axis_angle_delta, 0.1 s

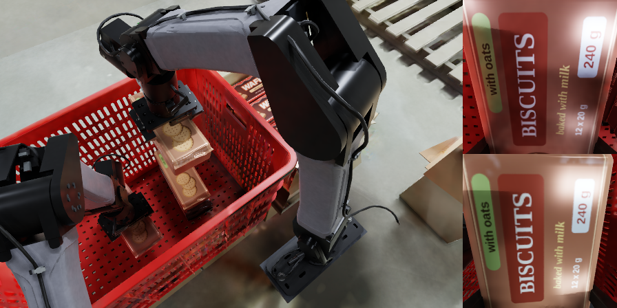R 360 -111 404, 18 -3 -98, -6 -100 2, 77. L 358 75 118, 15 0 -99, 3 -100 1, 76. Camera -6 2 911, 40 -30 -87, -60 -80 0

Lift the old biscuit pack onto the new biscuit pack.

right position: 0.4 1.8 -2.7; rotation: 0.78 -0.43 -0.46 0.9; gripper: 7.2
left position: -0.5 2.2 5.2; rotation: 0.29 0.95 -0.10 1.1; gripper: 7.2
